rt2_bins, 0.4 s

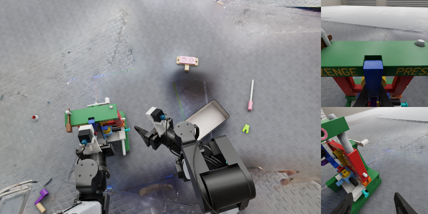R 395 -72 149, 76 59 -27, 56 -81 -19, 63. L 405 81 190, 97 -12 -23, -12 -99 0, 17. Camera 165 -64 875, 34 -10 -93, -29 -96 0

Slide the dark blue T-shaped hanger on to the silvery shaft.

0 128 128 128 128 128 128 86 133 127 129 128 128 128 255
